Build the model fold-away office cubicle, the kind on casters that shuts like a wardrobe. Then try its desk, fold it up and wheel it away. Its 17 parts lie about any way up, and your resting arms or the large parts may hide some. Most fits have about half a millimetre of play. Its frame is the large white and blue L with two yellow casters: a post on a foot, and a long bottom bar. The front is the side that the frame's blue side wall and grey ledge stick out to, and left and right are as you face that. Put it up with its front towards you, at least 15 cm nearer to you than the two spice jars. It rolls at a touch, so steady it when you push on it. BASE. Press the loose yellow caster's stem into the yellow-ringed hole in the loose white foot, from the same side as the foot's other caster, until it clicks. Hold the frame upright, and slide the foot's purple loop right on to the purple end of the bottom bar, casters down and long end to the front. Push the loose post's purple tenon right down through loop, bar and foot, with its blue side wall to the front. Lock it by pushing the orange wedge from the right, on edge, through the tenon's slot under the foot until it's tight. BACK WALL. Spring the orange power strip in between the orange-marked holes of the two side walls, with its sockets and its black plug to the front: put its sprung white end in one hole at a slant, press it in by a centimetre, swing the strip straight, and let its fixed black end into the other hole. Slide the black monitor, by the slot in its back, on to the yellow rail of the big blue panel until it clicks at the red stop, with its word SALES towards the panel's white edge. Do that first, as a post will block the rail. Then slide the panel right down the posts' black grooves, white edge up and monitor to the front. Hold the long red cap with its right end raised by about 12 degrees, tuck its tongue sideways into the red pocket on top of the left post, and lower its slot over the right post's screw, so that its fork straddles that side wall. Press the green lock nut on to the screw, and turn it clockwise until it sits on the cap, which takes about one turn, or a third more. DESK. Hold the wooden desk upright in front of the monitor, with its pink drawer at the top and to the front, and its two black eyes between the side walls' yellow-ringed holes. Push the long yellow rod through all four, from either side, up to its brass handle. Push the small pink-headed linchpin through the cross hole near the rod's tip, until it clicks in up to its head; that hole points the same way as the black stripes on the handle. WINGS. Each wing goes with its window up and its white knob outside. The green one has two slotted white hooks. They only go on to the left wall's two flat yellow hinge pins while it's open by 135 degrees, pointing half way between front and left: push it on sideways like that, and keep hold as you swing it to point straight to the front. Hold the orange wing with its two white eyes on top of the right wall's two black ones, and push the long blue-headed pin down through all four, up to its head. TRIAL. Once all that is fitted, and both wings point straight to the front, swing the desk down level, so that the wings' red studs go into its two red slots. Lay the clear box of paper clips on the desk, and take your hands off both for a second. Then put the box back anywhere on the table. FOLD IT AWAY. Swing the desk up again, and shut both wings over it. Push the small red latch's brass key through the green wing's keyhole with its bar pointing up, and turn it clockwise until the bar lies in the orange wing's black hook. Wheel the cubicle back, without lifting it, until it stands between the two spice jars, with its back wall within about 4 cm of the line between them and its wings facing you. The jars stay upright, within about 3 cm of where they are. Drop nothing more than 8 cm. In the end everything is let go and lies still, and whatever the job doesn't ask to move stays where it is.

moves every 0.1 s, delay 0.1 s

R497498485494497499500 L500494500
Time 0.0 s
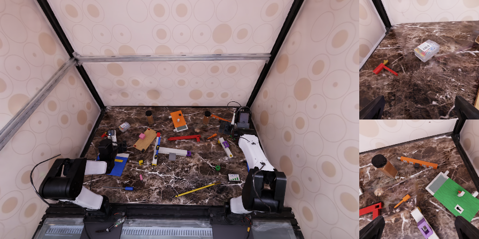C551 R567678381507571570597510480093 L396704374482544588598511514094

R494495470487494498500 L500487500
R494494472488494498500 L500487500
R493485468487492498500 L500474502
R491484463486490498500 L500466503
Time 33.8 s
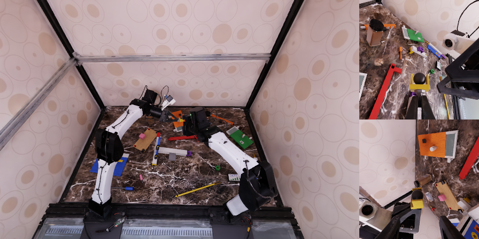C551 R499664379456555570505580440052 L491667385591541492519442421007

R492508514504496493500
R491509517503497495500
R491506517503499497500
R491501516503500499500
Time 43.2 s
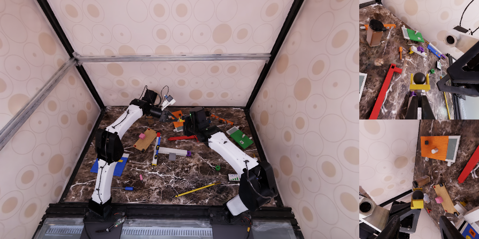C551 R500663379457555571512582444052 L490669385591541492519443420007

R513498491497500498500 L453519500508501505494
R520507491494499496500 L453513499512502505494
R526515491492499494500 L456512496512503505494
R532522490489498492500 L457512495513503506494
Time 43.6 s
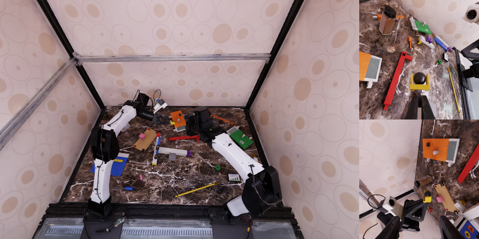C551 R505661378458556571512581443052 L475677387589546494522447418007

R535526489488497490500 L457513495512503506494
R538529490486497489500 L457515495511503506494
R526524490489496491500 L469509495509503505494
R526523489488496491500 L469510494509504505494
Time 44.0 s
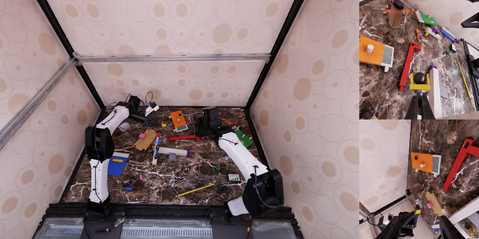C551 R518667377464566566518574435052 L462682387587549498523456413007

R528523489488495491500 L467511493509504506494
R536526490487496490500 L460515492509504506494
R527520492489497492500 L466512493506502506494
R525521492489496492500 L466512493507502506494
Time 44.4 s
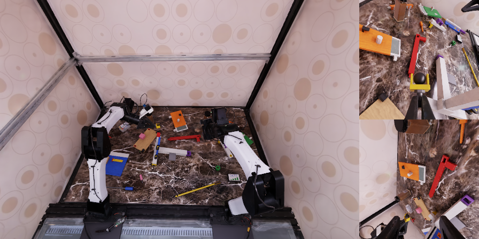C551 R529672374469574560523567429052 L452686388585553500522464410007

R527523492488496492500 L466513492507503506494
R535524493486496491500 L462516491507504506494
R527519495489497493500 L468510492506503505494
R525518493488496493500 L467513492505503505494
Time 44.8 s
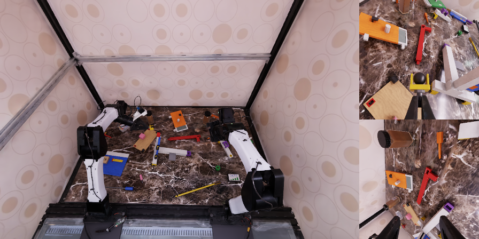C551 R539678373474582552528557423052 L442690388583556503523472407007

R527520491488495493500 L467518489504504506494
R535522491486496492500 L462521489505504506494
R528519492488496494500 L469519490502503505494
R526519491487496494500 L468522489502503505494
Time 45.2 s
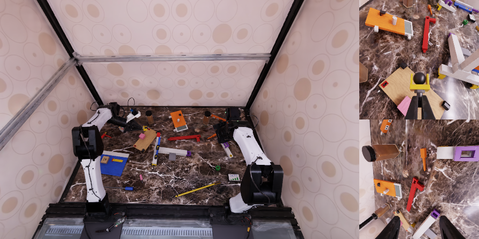C551 R549683371479588543532548419052 L431693388581559507522481404007

R529519490487495493500 L468525489502504505494
R536522489485496492500 L463529487501504506494
R528519490487497494500 L470527488499503505494
R526523491488496494500 L469528487499503505494
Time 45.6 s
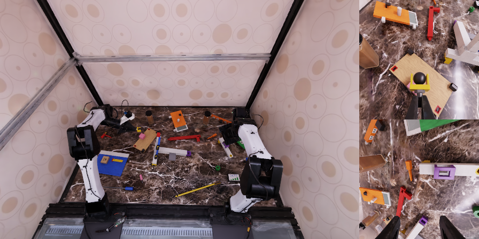C551 R559688369483592535536538415052 L421696388578562511522489403007

R524526492488496494500 L472528486499504504494
R526528494488497493500 L471528486499504504494
R521524495490498494500 L476526486497503503494
R512514496493498496500 L481526487496503502494
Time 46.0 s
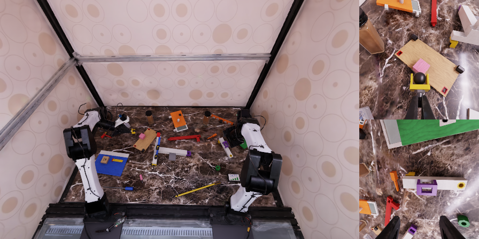C551 R566696368487595527539530413052 L412701388576564513521495402007

R506507497495498497500 L488525487496503502494
R503505498495499498500 L491525488496503501494
R502505498495499498500 L491524488495502501494
R502505498495499499500 L491522489496501501494
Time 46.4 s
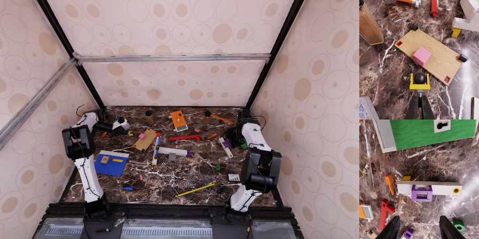C551 R567696368488596526541529413052 L409705387575565512519497402007

R502505498495499499500 L492522490496501501494
R501504497496500499500 L493521490496501501494
R501503496 L493520491496501501494
R500501497 L493521491495501501494
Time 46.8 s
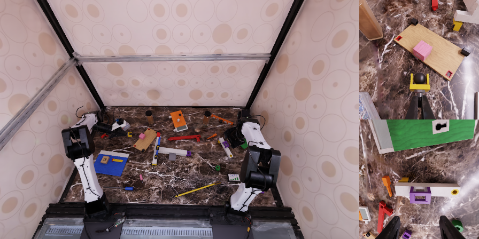C551 R567697368489597523541526413052 L407707387574566513518499402007

L494519490495501500494
L496517490495501500494
L497514491495500500494
L498512491495500500494
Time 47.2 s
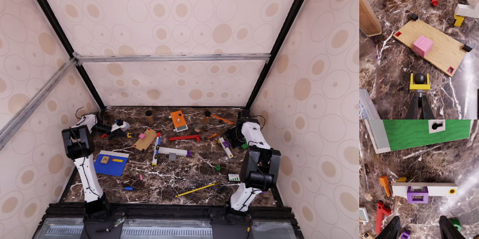C551 R567697367489597522541525412052 L406709387574566513518499402007

L499512491495500500494
L499512490494500500494
L499511491495500500494
L499508494496500500494
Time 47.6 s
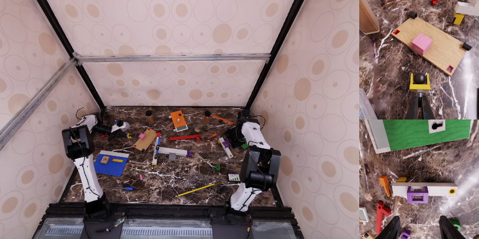C551 R567697367489597522541525412052 L405711385574567511518497402007

L500504496
L500500498
L501498498
L501498499
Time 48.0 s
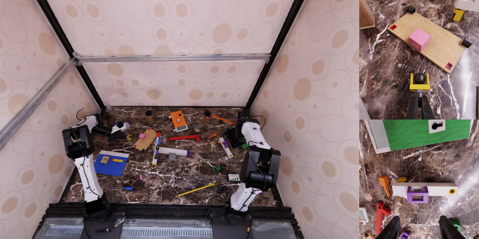C551 R567697367489597522541525412052 L405712384574567510518495402007

L501498499
hold
hold
hold
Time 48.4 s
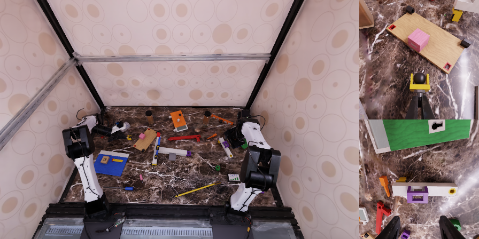C551 R568697367489597522541525412052 L405712384574567509518494402007

hold
L500502501
L500505501502500499494
L500505501
L500508501
L500509503504499498494
L499508504504499498494
L499508504504499498494
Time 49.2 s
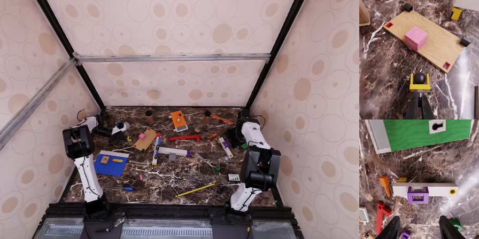C551 R568697367489597522541525412052 L405715383574567509518493402007

L500505507504500499494
L501506506503500498494
L501507505503500498494
L501506505503500498494
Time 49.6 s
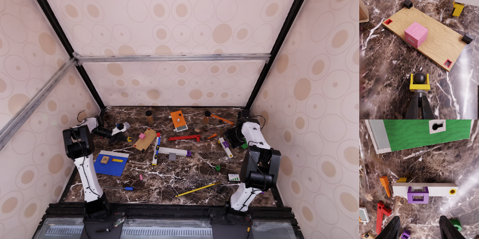C551 R568697367489597522541525412052 L405716383574567509517494402007

L501503506503499498494
L501503505503499499494
L501503505503499499494
L501503504
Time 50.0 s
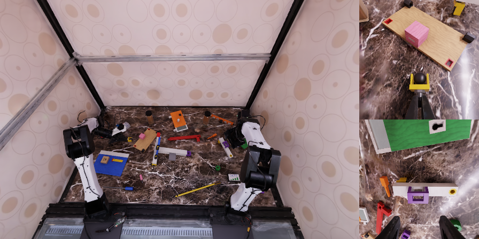C551 R568697367489597522541525412052 L405717383575566510517495402007

L500503504
L500502504
L499502503
L499502502
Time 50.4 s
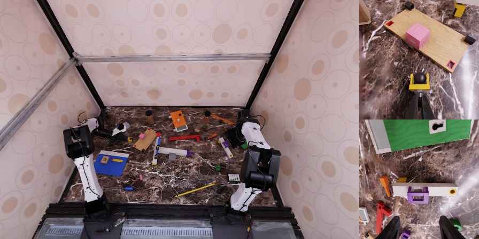C551 R568697367489597522541525412052 L406717384575565511518496402007

L500500500500500500494
hold
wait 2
R498509503 L500500500500500500516
R497519506 L500500500500500500516
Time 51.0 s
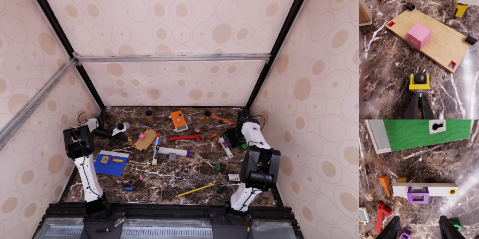C551 R568697368489597523541525412052 L406717384576564512518497402009

R497526507 L500500499500500500513
R495532505
R494530505 L495495497
R495526506 L490490497
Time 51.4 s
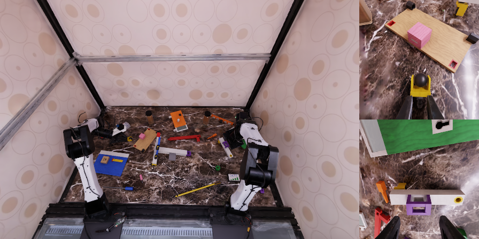C551 R567705370489597522541525412052 L405717384575565512518497402022

R496522505 L484484497498497500500
R497520504 L480478497498496500500
R497515501 L488481498495489499500
R497511500 L496483499493483499500
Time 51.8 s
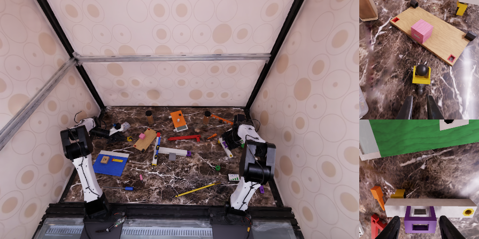C551 R567709372489597523541526412052 L400715384575565514523494403022

R497508498 L503483501492479499500
R497507497 L503479507494476500500
R497507496 L501478513496474501500
R497507495 L502481514496474501500
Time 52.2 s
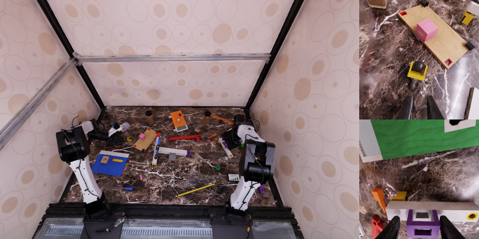C551 R567710372489596524541527413052 L401714380572566522544481412022

R497506495 L503483515496474501500
R499505497 L504484516496474501500
R500502499 L503484516496473501500
L502482517496473501500
